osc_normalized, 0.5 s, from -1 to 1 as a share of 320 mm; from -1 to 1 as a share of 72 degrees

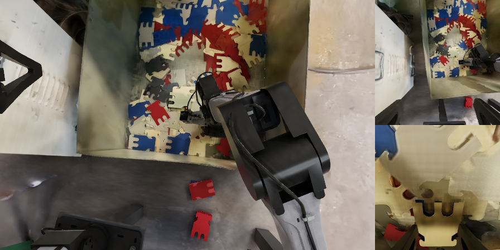R 340 -13 69, -1 -1 -100, 100 1 -1, 53. L 278 259 591, 45 -2 -89, 0 -100 3, 92. Camera 207 4 803, 16 11 -98, 16 -98 -8

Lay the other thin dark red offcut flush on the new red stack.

[0.001, 0.000, 0.099, 0.003, 0.001, -0.001, -0.54, 0.000, 0.000, 0.000, 0.000, 0.000, 0.000, -1.00]
